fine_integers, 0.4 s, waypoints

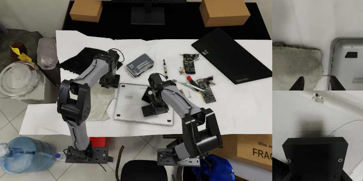R 245 -127 48, 0 1 -100, -96 -26 -1, 57. L 363 128 54, -2 0 -100, -8 -100 0, 44. Camera -41 -26 899, 41 2 -91, 3 -100 -1
24462,-12676,4817,-24924,19015,1,5704,36315,12841,5442,31381,-1210,-250,4402

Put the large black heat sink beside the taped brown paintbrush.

23665,-16601,8637,-25339,18675,90,3995,36305,12862,5431,31383,-1204,-255,4323
